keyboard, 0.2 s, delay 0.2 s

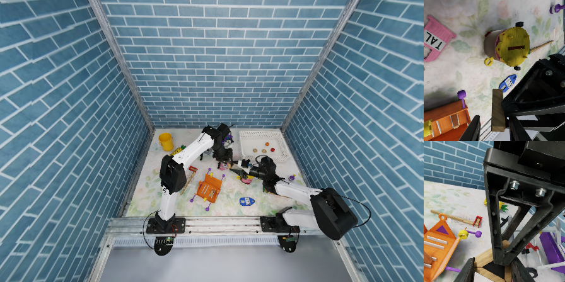R 127 684 402, -92 16 36, 31 -30 90, 41. L 103 670 417, 50 85 -15, 76 -52 -40, 33. Camera 864, 1 76 65, 100 -1 0

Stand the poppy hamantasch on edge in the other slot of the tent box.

R> x10
